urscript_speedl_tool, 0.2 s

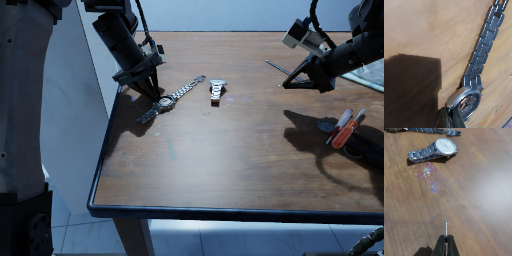R 222 321 502, -66 69 30, 42 2 91, 5. L -84 359 502, 47 86 -18, 82 -50 -27, 8. Camera 377, 1 67 74, 100 -1 0

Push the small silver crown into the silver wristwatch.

speedl(in_tool([0.069, -0.109, 0.063, -0.11, 0.07, 0.09]), a=5) # right
rq_move(255) # right
speedl(in_tool([0.000, 0.000, 0.000, 0.00, 0.00, 0.00]), a=5) # left
rq_move(249) # left
